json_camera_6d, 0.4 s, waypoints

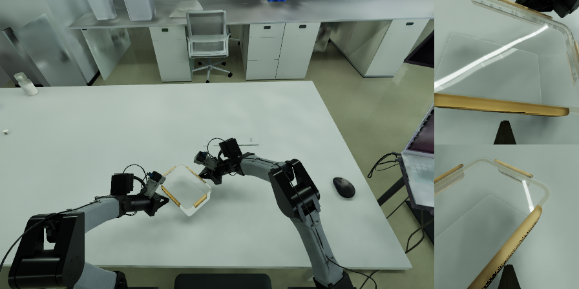R -68 134 921, -83 35 44, 9 -69 71, 0. L -197 217 839, 65 13 75, 71 23 -66, 0. Camera 817, -3 -69 -72
{"right": {"position": [-0.068, 0.134, 0.921], "rotation": [-0.558, -0.628, -0.542, 0.087, -0.695, 0.714], "gripper": 0.000}, "left": {"position": [-0.197, 0.217, 0.839], "rotation": [0.258, -0.964, -0.064, 0.710, 0.235, -0.664], "gripper": 0.000}}

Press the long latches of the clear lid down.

{"right": {"position": [-0.066, 0.121, 0.918], "rotation": [-0.548, -0.618, -0.563, 0.086, -0.712, 0.697], "gripper": 0.000}, "left": {"position": [-0.201, 0.214, 0.832], "rotation": [0.255, -0.962, -0.094, 0.703, 0.252, -0.666], "gripper": 0.000}}
